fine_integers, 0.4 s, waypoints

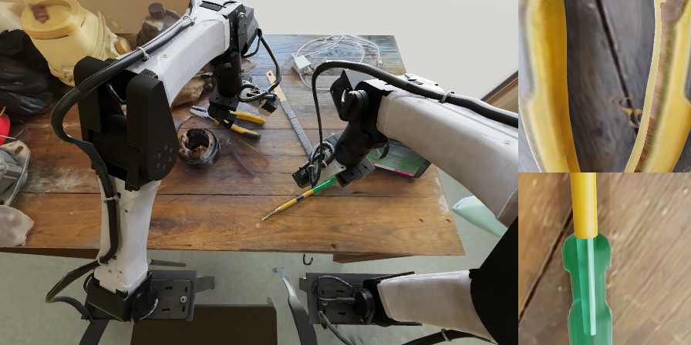R 264 -177 53, -3 3 -100, 88 48 -1, 48. L 435 63 49, 0 2 -100, -96 29 1, 83. Camera 54 -14 559, 38 1 -92, 2 -100 -1
26385,-17670,5327,-15841,-26711,-135,4767,43500,6268,4895,-18583,25186,301,8258

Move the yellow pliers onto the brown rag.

26393,-17695,5336,-15850,-26717,-127,4768,43696,7022,3574,-17838,25108,868,8208
